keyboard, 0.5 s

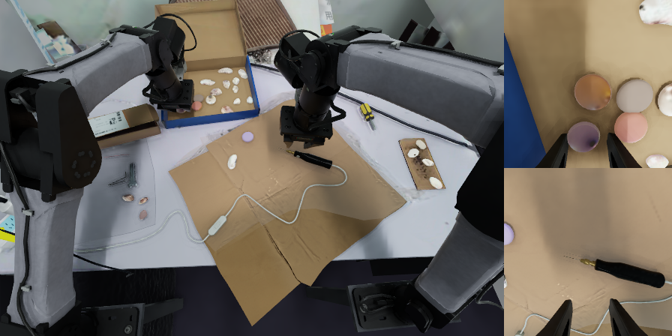R 120 481 294, -1 100 2, 100 2 -7, 38. L -179 547 443, 4 97 22, 100 -3 -3, 39. Camera 564, 3 90 43, 100 -3 0

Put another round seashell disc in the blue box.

R> a58 s3 e2 x1 L> r40 x1
